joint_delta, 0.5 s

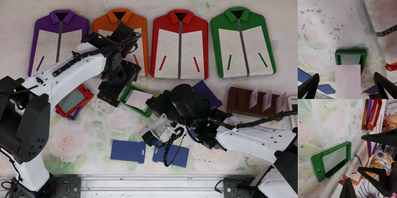R joints 48 90 32 21 -9 -97, 244 6 74, 42 69 -59, 30 51 81, 0. L joints -33 111 80 -58 12 -93, 283 81 61, -10 -18 -98, 87 -50 0, 89. Camera 1 -2 872, 30 1 -95, 0 -100 -1

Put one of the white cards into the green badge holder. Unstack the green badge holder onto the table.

R500501498508493504499 L502504500503501504501
